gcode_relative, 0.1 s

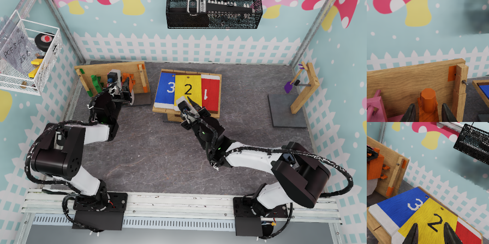R 324 -12 241, 89 45 -3, 41 -80 43, 29. L 447 245 206, 99 -12 -2, -12 -99 -1, 29. Camera -139 -19 922, 48 2 -87, 4 -100 0

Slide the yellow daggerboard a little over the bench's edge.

T1 G91 G1 X9.6 Y-1.5 Z-3.7 A0.2 B2.3 C-1.1 S20.3
T2 G91 G1 X-3.5 Y0.6 Z0.9 A0.0 B-0.2 C0.0 S30.0
